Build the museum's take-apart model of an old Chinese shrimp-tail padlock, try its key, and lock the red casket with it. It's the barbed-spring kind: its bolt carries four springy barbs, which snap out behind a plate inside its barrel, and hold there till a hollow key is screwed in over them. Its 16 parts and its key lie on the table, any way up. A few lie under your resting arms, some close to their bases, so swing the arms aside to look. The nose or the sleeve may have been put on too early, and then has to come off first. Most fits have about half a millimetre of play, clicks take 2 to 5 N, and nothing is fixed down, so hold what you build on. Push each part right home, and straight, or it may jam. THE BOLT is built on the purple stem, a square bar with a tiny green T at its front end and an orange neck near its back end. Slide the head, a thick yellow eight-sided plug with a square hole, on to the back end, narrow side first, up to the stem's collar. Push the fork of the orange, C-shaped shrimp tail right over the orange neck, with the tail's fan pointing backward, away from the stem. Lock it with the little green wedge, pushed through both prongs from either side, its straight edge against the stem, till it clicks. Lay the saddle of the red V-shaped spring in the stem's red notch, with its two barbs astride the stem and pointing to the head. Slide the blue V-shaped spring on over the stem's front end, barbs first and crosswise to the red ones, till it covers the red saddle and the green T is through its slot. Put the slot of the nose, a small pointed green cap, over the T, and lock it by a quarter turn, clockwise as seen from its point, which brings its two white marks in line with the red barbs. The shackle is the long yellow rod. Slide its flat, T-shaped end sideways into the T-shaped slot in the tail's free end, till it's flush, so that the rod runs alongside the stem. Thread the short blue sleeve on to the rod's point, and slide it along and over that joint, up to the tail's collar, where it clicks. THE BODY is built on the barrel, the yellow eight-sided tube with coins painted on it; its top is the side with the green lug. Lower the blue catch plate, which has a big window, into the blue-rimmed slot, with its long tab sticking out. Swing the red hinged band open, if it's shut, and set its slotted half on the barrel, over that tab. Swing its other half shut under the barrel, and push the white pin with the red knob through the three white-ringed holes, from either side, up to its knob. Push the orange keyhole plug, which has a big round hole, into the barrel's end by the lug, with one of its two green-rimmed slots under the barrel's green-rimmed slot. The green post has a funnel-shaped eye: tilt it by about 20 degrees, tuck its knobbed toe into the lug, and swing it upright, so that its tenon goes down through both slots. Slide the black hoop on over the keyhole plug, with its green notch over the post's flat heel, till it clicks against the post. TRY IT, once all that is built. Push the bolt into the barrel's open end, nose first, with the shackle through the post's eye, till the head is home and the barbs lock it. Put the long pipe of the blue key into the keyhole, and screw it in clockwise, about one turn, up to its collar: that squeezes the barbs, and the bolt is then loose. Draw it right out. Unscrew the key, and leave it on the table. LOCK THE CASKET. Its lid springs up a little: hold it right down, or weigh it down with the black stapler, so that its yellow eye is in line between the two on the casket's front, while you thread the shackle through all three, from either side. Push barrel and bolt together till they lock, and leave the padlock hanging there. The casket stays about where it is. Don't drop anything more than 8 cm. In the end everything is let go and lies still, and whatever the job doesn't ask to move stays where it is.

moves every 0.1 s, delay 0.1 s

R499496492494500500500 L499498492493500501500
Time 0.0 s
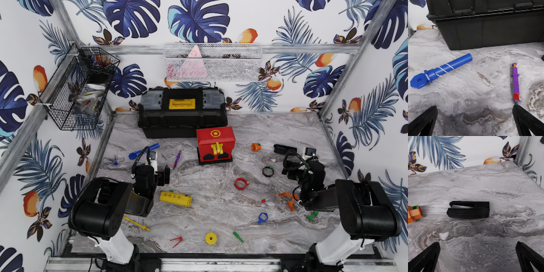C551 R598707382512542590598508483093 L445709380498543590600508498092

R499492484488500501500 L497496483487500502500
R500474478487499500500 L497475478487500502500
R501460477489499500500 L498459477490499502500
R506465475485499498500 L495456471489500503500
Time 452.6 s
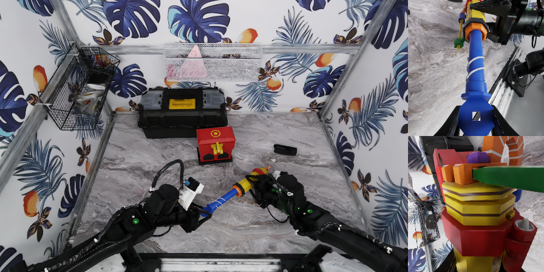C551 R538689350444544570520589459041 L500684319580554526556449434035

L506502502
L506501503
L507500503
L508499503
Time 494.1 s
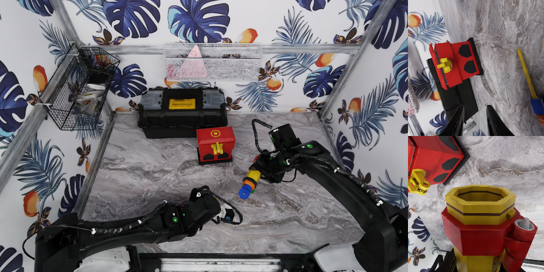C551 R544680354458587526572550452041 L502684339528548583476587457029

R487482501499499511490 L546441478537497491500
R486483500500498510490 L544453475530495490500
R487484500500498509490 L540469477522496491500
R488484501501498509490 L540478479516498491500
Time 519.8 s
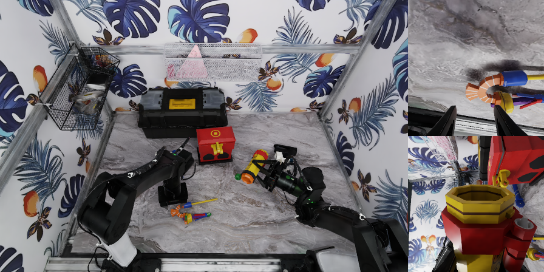C551 R540672357417502556496600491041 L468711333495598482598509520047

L504515498509497505500
L504511504509498504500
L503510508508498502500
L502509510507499501500
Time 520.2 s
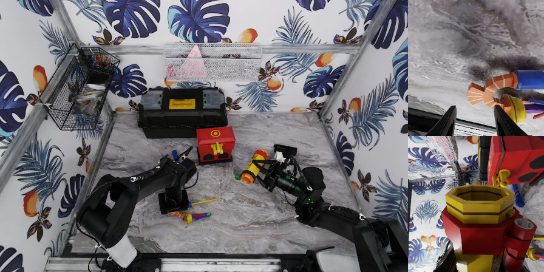C551 R540672357417502556496600491041 L468715330491598484597513523047

L501510508505500501500
L501510507505501501500
L502511507504501501500
L501512506504501501500
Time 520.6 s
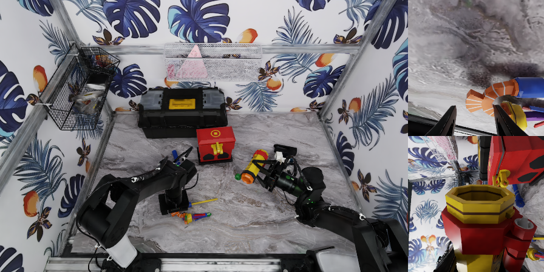C551 R540672357417502556496600491041 L468717330491599486596512524047

L502510506503501501500
L501508505503501501500
L502506505
L502506505
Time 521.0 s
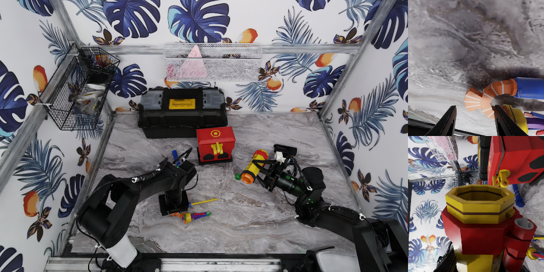C551 R540672357417502556496600491041 L468718331491599487596512525047

L502506504
L501506504
L500505502
L500504502
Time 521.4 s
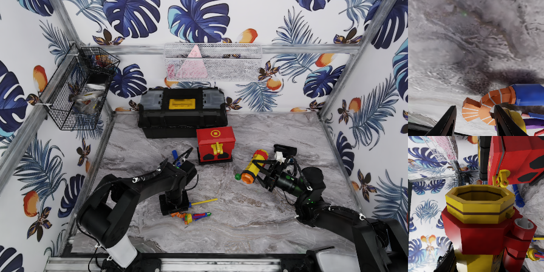C551 R540672357417502556496600491041 L468719331492599489596511525047

L500502501
hold
hold
hold
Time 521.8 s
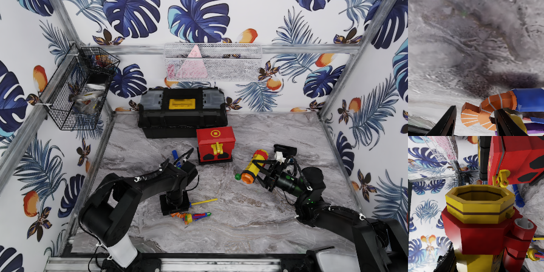C551 R540672357417502556496600491041 L468720332490599489596512524047

hold
L500500500499500500460
L500500500499500500460
L500499500499500500468
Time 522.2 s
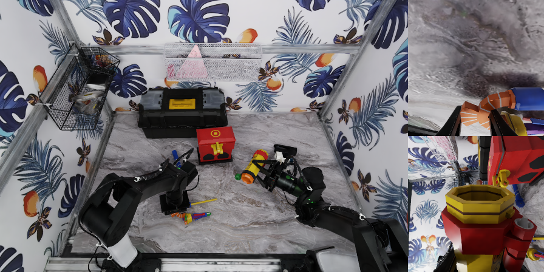C551 R540672357417502556496600491041 L468720332490599489596512524033

L500499500499500500468
L500499500499500500468
hold
hold
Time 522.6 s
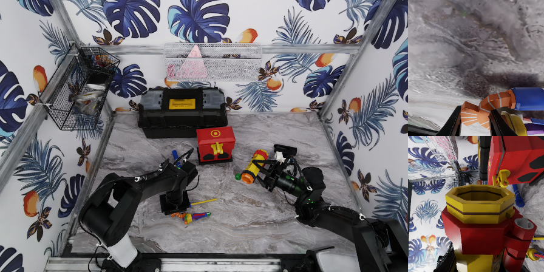C551 R540672357417502556496600491041 L468720332490599489596512524033

hold
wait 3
R496501508510498489490 L500492501501502500490
R493503516520497477490 L500484503501504500490
R488494525530494470490 L499476505502505499490
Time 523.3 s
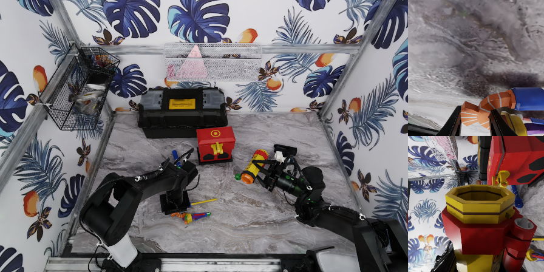C551 R540673358417504556501600495041 L468720332490599488596513524033

R485487528536492466490 L499471508503506499490
R484486527538490465490 L498472518509507497490
R483488524539489465490 L497474529513507496490
R481492521538487465490 L496477538516506494490
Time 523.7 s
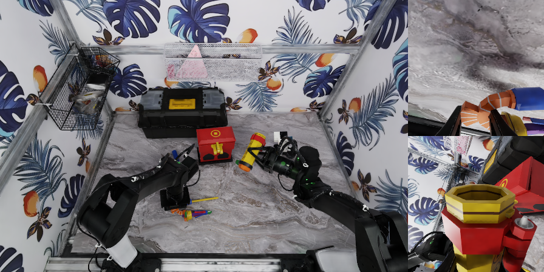C551 R538665369417509555531590531041 L469714334490599491598512519033

R480495519538485466490 L498477544518506494490
R479497518539484467490 L497478546520507494490
R479499516539482467490 L496477547521507494490
R479501514540481468490 L494476548522506495490
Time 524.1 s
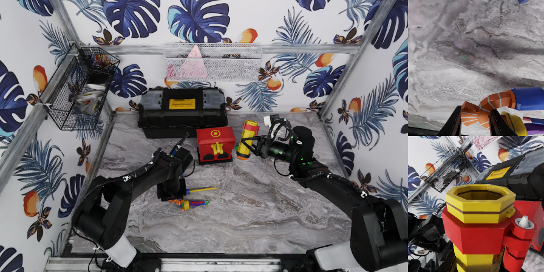C551 R534660378415517551550557565041 L466710343493600501599507516033

R479501513540480469490 L493474549522506496490
R479502512540479470490 L492473548522506497490
R478501511540478471490 L491471547522505497490
R478503509540476472490 L489470545522504498490
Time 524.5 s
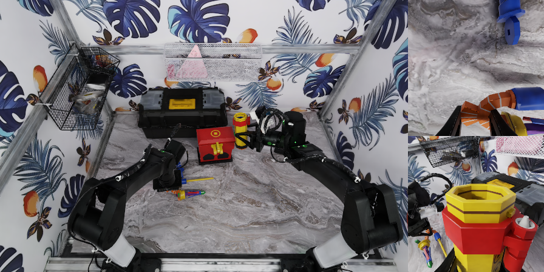C551 R529658385414524545548509587041 L462707353495599513599504512033

R478504506540475473490 L489469545522504498490
R478507504540474475490 L490468543522502499490
R478510502539473476490 L491468541521500500490
R478513501538473477490 L491467539521499500490
